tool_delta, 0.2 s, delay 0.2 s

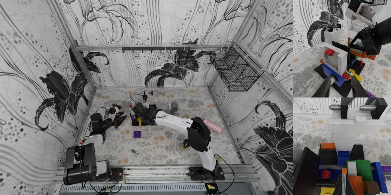R -14 737 510, -4 62 79, 100 1 4, 4. L -159 718 447, 77 15 62, 63 0 -78, 33. Camera 895, 0 77 64, 100 1 0

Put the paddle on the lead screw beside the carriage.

R515502518500503501496 L500500500500500500501
